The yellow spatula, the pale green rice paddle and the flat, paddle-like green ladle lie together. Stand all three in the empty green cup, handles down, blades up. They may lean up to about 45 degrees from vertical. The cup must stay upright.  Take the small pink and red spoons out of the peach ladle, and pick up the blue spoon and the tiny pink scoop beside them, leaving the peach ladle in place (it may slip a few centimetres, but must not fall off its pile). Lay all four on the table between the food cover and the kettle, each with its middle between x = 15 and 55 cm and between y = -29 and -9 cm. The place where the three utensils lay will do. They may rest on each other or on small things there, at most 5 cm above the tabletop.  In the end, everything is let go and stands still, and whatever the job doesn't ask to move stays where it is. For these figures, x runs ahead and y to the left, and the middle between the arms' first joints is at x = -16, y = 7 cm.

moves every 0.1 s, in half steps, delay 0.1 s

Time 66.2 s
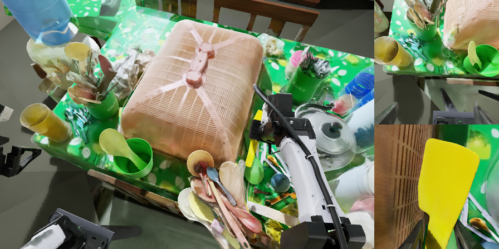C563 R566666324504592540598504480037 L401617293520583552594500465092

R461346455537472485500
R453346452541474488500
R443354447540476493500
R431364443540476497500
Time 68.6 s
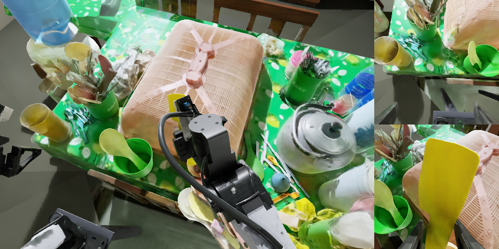C563 R498621309465554576590496544037 L401617293520583552594500465092

R431474499514486503500
R425470501516486502500
R409468499516482502500
R430472497514486503500
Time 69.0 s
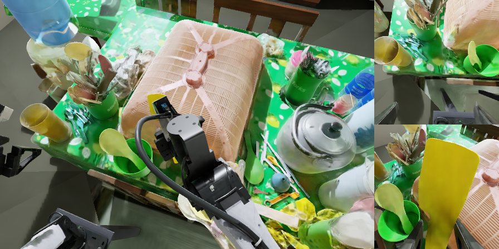C563 R484621310457550575585494552037 L401617293520583552594500465092

R435478498512486504500
R428480498512484504500
R424480498512482504500
R418492493512480504500
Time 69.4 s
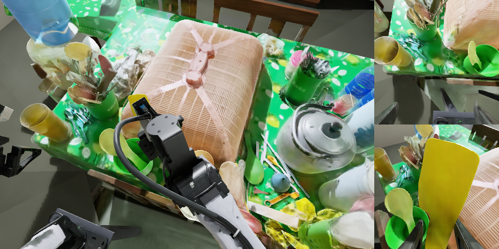C563 R474622311452548573581492558037 L401617293520583552594500465092

R424498493512482504500
R436496491510484505500
R446498489508484503500
R456496492507486506500
